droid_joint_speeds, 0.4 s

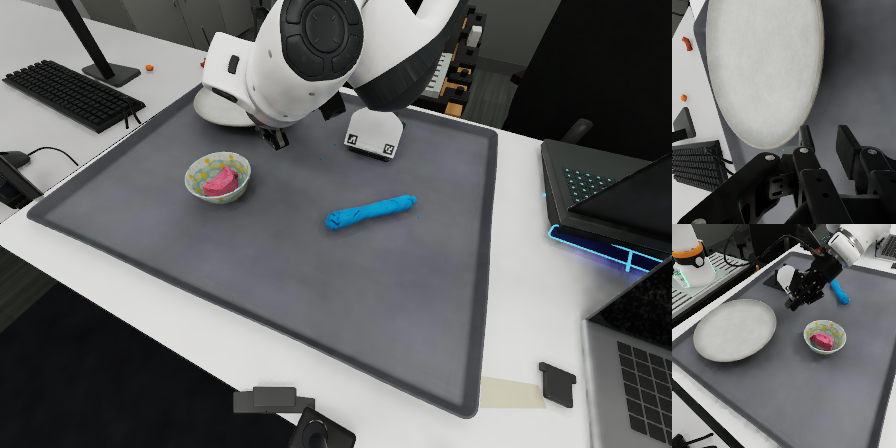R joints 58 56 -58 -95 6 100 27, 548 -27 97, -39 -63 -67, 30 60 -74, 25. Camera 900 302 416, -51 -23 -83, -43 90 2

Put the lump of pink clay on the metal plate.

[-0.27, -0.35, 0.12, -0.05, 0.18, 0.32, -0.42, 0.48]
